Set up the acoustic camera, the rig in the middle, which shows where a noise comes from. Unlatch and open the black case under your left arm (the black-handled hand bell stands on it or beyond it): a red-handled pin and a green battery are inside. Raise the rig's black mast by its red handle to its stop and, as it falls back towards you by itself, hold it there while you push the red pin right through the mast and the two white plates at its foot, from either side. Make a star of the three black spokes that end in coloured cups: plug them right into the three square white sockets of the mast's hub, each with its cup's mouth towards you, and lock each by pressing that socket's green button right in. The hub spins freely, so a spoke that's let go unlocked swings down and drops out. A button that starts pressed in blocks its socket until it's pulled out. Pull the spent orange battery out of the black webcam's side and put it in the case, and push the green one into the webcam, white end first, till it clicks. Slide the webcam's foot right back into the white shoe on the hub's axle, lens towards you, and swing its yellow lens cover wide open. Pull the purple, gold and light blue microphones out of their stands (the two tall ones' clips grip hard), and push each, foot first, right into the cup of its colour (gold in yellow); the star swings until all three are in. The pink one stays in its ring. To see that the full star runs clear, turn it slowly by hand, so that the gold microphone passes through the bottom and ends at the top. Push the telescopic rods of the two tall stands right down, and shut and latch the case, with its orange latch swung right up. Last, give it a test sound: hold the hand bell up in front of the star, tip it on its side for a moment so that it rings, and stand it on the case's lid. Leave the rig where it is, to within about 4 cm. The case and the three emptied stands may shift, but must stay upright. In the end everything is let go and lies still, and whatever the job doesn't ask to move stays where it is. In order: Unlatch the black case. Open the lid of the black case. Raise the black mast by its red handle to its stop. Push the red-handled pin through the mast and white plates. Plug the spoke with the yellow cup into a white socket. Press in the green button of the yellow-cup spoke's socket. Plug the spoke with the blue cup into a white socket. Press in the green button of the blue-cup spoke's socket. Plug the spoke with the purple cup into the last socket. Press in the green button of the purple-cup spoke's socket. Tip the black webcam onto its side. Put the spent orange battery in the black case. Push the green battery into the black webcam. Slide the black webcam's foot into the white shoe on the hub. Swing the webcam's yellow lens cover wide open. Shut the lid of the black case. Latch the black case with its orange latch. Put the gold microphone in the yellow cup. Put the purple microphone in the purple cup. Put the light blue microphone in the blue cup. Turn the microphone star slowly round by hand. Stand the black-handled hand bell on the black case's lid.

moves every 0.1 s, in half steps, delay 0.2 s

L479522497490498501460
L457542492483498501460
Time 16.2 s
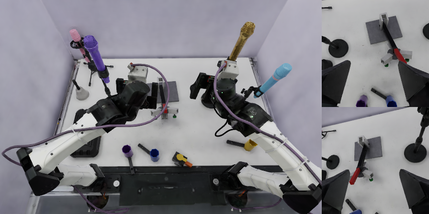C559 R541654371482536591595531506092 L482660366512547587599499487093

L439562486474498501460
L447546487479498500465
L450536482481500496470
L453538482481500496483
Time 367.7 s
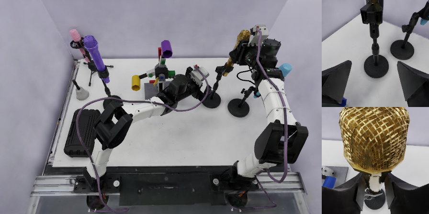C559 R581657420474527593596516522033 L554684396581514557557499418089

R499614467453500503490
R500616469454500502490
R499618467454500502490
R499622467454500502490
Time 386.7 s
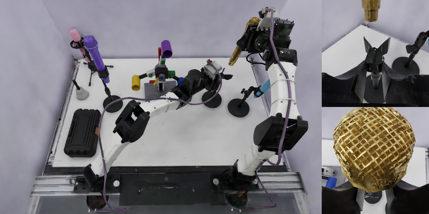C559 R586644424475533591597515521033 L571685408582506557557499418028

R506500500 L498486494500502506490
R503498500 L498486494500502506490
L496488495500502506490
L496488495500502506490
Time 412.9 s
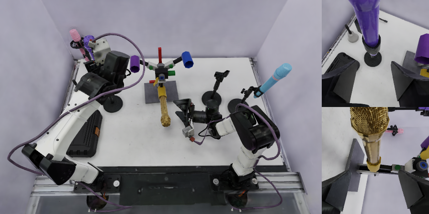C559 R517710377404518520484402510088 L447646384455539580587499549066

L484468503508476506500
L487472503508478506500
L488476502506480508500
L487476500506480508500
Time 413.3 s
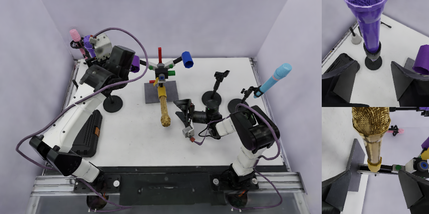C559 R517710377404518520484402510088 L446644386448537577582498557066

L487474500506480508500
L487478498505484506500
L486484493504488507500
L488488489502492506500
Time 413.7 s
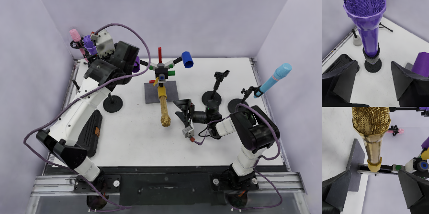C559 R517710377404518520484402510088 L447642388443535574579498562066

L488486489502492506500
L489486491502494506500
L489486491502494506500
L492488494502494506500
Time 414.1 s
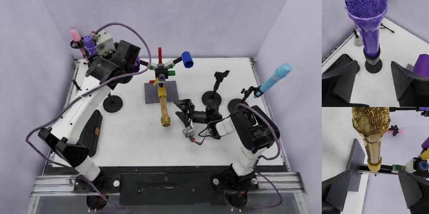C559 R517710377404518520484402510088 L446641387441535573578498563066

L493492495
L496496498
hold
hold
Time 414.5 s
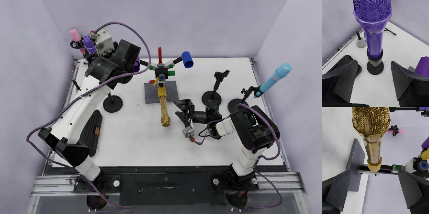C559 R517710377404518520484402510088 L445640386439532572576499565066

L501504502
L501504502
hold
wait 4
L488510520
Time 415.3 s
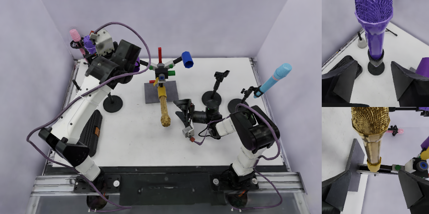C559 R517710377404517520484402510088 L445640386438532572576500565066

L480516535500502497500
L475518539
L474512540
L480502535503506495500
L486498530503508495500
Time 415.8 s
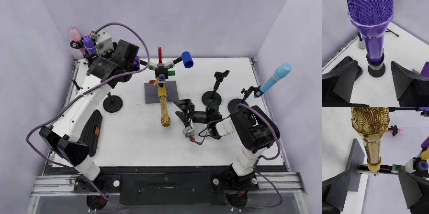C559 R517710377404517520484402510088 L442644391437532570575501567066

L490496522502508496500
L490494516502508496500
L492496515502508496500
L489498515502506496500
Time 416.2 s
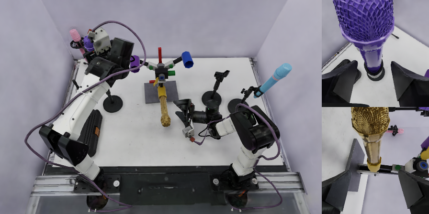C559 R517710377404517520484402510088 L440644394437532571575500566066

L486498514500506497500
L486496514502506496500
L489498515502506496500
L493498511500506497500
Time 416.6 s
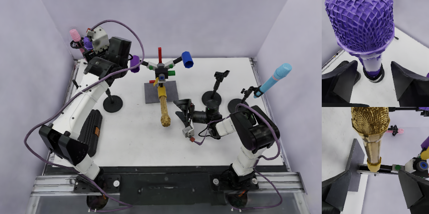C559 R517710377404517520484402510088 L438645396437532571575500566066

L498494507500508497500
L500494503500508497500
L500494503500506497500
L498494501503506497500
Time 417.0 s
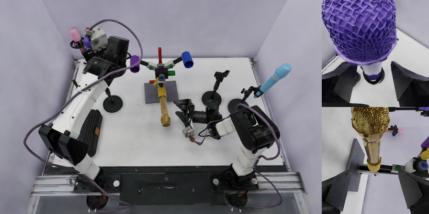C559 R517710377404517520484402510088 L437645397438533571575500566066

L498494501
L498494501
L497488497
L499484496
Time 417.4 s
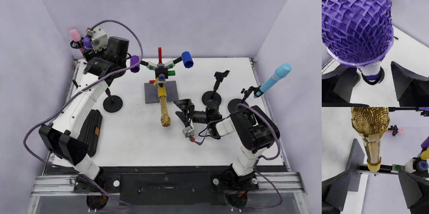C559 R517710377404517520484402510088 L437647398439533572577501564066

L498488494
L499496498
L500504500
L500508503
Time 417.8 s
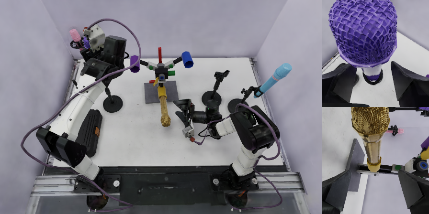C559 R517710377404517520484402510088 L437644397440532574577497563066

L500508503
L501508502496498501460
L501506502496498501460
L501506502497498500460
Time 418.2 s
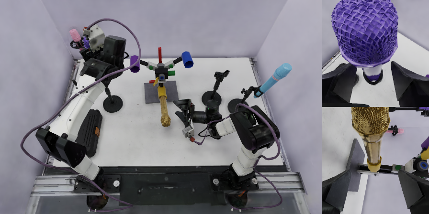C559 R517710377404517520484402510088 L437644397440532574577498563055

L501506502497500500467
L503504503497500500467
L503504503497500500467
L501492502498506501490
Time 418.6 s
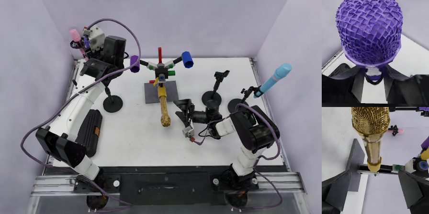C559 R517710377404517520484402510088 L437644397440532573577498564034

L500480500498514501490
L500482497500524500490
L499482496500534500490
L499482490501540502490
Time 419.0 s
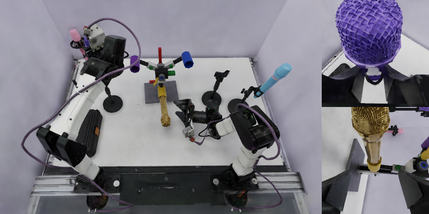C559 R517710377404518520484402510088 L437644398442533574578499562034

L501482489503544500490
L505482493504548502490
L507480496505548503490
L507480496507550505490
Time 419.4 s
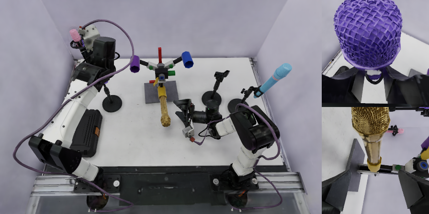C559 R517710377404518520484402510088 L435644397454536581587499550034

L510480497507550505490
L512480498508550504490
L513480497508550504490
L514480498510552505490
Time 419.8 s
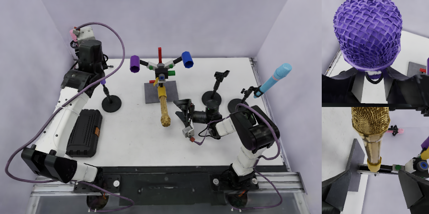C559 R517710377404518520484402510088 L433644396470537588594499533034

L514480498511552504490
L517480499511552504490
L519480497511552504490
L520480499511554504490
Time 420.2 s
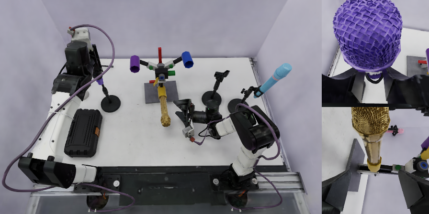C559 R517710377404518520484402510088 L431644396486537592599498516034

L523480496513554502490
L526480497513556502490
L527480495513556502490
L529480494513558502490
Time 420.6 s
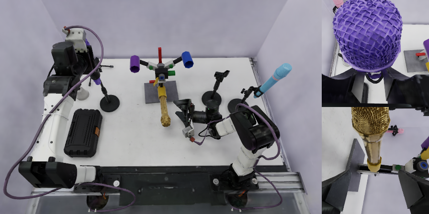C559 R517710377404518520484402510088 L429644396502537593600498499034

L529480497513558502490
L527480498511558501490
L527480501511556501490
L527482501510556502490
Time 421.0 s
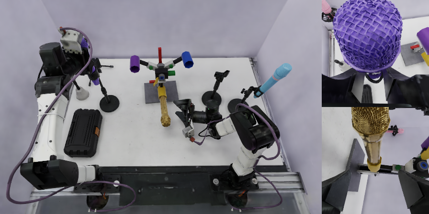C559 R517710377404518520484402510088 L429644395520537591598497479034

L527482498511556501490
L529482497511556501490
L527482495511558501490
L529482494510558499490
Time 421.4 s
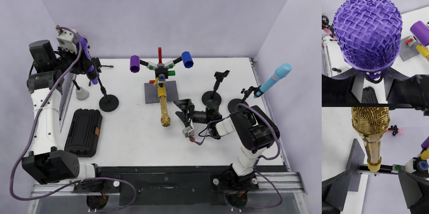C559 R517710377404518520484402510088 L428644396536536586592497462034

L529482491510558499490
L529482488510558499490
L530484485510558499490
L530490483510550499490
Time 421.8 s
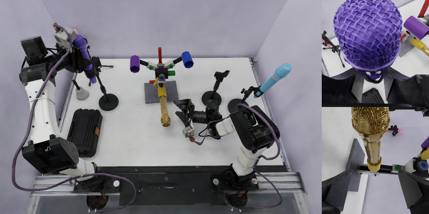C559 R517710377404518520484402510088 L427644398552536577583497445034

L529496481510540497490
L529502478510532497490
L527506482507528496490
L525506487505524496490
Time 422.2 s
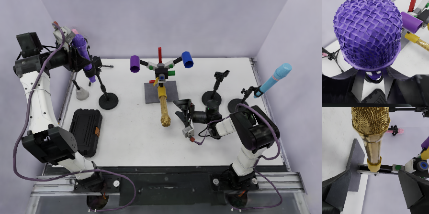C559 R517710377404518520484402510088 L427644397563536569574499433034

L522506489503520495490
L519506492502516496490
L518508490500514494490
L516508491500512494490
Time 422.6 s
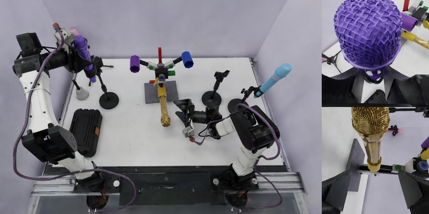C559 R517710377404518520484402510088 L428644397566534567571501429034

L516508491500510494490
L515508493499510496490
L513508494499508496490
L509508495496506495490
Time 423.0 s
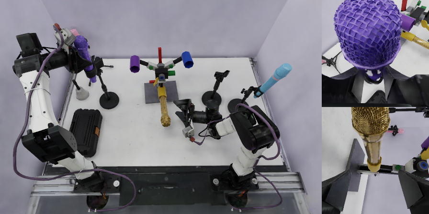C559 R517710377404518520484402510088 L429644396568533565569502427034

L506508495496502495490
L503508497495500497490
L503508497495498497490
L500508497493496498490
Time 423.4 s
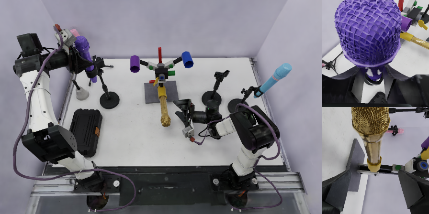C559 R517710377404518520484402510088 L430644396571532563566502425034

L497508497493496498490
L496508498493496498490
L497508497493496498490
L499506498494496500490
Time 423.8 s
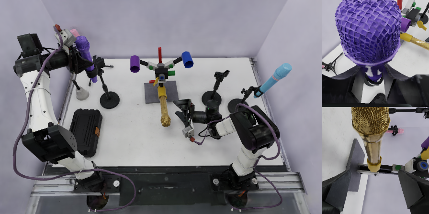C559 R517710377404518520484402510088 L430644396571531563566502425034

L499506498494496500490
L497506497494496500490
L496506498494496500490
L483510501493496495490
L470514507492498491490
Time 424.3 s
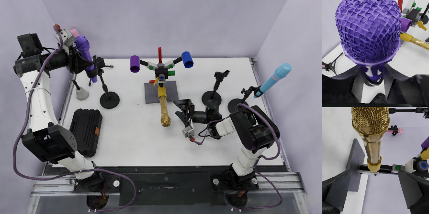C559 R517710377404518520484402510088 L430644396571531563566502425034

L464540507481494490490
L465566508473492489490
L475580505469492495490
L483588501468492496490
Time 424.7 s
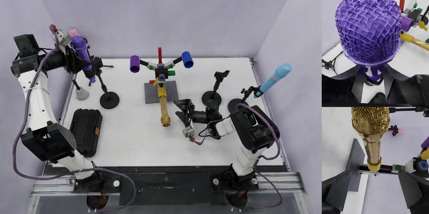C559 R517710377404518520484402510088 L426645397571530564568498426034

L486586499471492496490
L487582498472494498490
L489576496473494496490
L489570493475494498490
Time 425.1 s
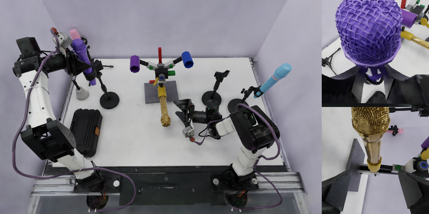C559 R517710377404518520484402510088 L426651397571532563568494427034

L489572493475492498490
L489570493475492498490
L489568491476492499490
L491564489476492499490
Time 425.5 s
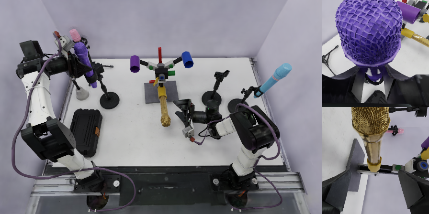C559 R517710377404518520484402510088 L426655398571533562567493427034

L491564486476492499490
L491562486476492499490
L491562486476492499490
L491562486476492499490
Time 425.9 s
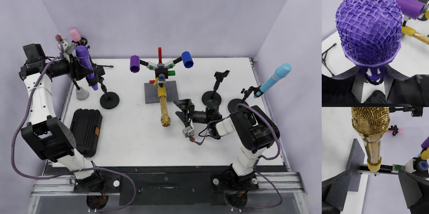C559 R517710377404518520484402510088 L425659398571533562567492427034

L490564485476490499490
L491564484476490499490
L491562484476490499490
L491560484476490499490
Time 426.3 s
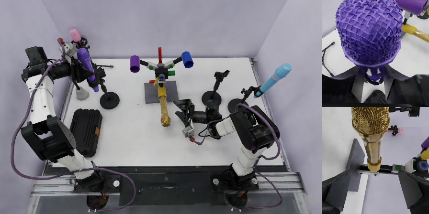C559 R517710377404518520484402510088 L425663398571534561567491427034

L491560486476490499490
L491560486477490501490
L491558486477490501490
L491556486477490501490
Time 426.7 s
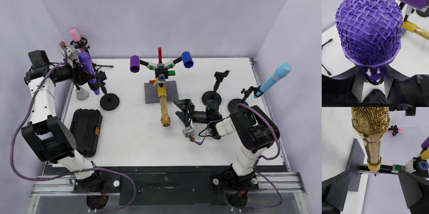C559 R517710377404518520484402510088 L425667397571535561568489427034

L491556486479492500490
L491558486477490501490
L491560486477490501490
L490562485477490501490
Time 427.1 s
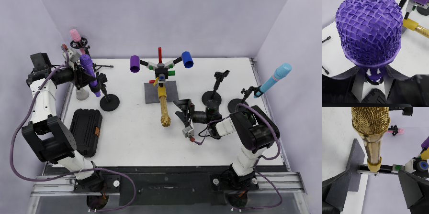C559 R517710377404518520484402510088 L425670397571535561568488428034

L490566485474490501490
L488574486473490499490
L488580486472490500490
L488588486469490500490
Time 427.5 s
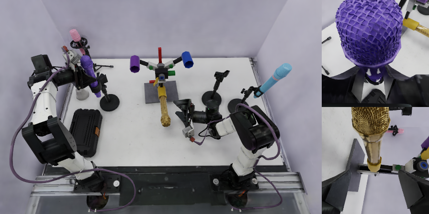C559 R517710377404518520484402510088 L426670396571534562568490427034

L487594485466488500490
L486600483465488498490
L486604483463488500490
L487608485463488500490
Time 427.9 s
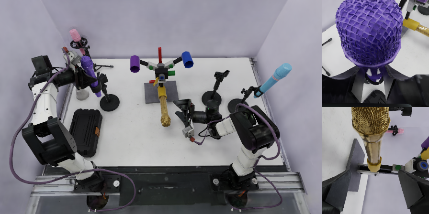C559 R517710377404518520484402510088 L426670396571533562568492427034

L487616485462488501490
L486622483459488501490
L483624486459488501490
L483624486456486501490
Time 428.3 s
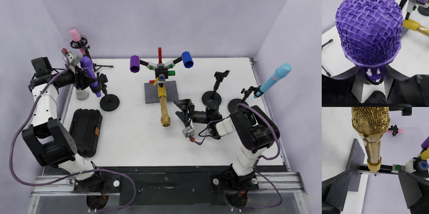C559 R517710377404518520484402510088 L426670396571531563568493427034

L483624486456486501490
L483624486454486502490
L484624487454486502490
L484624487454486502490
